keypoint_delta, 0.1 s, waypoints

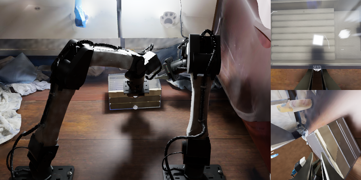R 94 633 1004, -81 53 26, 38 81 -45, 21. L -1 675 906, -4 89 45, 100 1 7, 19. Camera 761, 0 58 81, 100 0 0

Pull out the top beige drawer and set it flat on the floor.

R500515495504510496502501499 L498497457482500498520501500
